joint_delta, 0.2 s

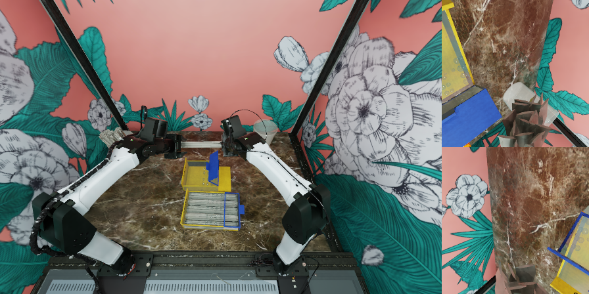R joints 29 101 96 -42 7 111, 432 -86 236, 64 23 -73, -75 -1 -66, 13. L joints -22 94 86 -35 12 -108, 417 98 238, 57 -46 -68, 77 1 64, 51. Camera -52 -61 799, 64 -1 -77, 0 -100 1

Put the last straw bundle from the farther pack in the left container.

R500503502497500501497 L507512492526506512494
